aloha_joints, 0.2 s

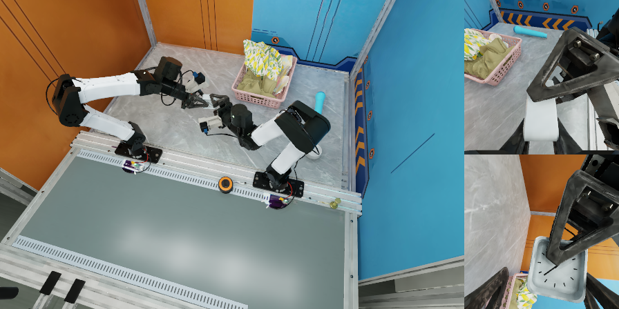R joints 63 77 17 56 11 -93, 201 12 170, 62 78 -6, -2 9 100, 89. L joints -41 59 41 -19 26 20, 191 44 184, 25 -80 -55, -96 -29 -2, 27. Camera -461 -240 888, 52 14 -84, 26 -97 0
[-0.709, 1.033, 0.721, -0.339, 0.460, 0.346, 0.29, 1.091, 1.344, 0.301, 0.981, 0.198, -1.629, 0.96]

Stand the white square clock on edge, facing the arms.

[-0.599, 1.017, 0.737, -0.436, 0.559, 0.414, 0.00, 1.129, 1.183, 0.253, 0.869, 0.263, -1.537, 0.97]
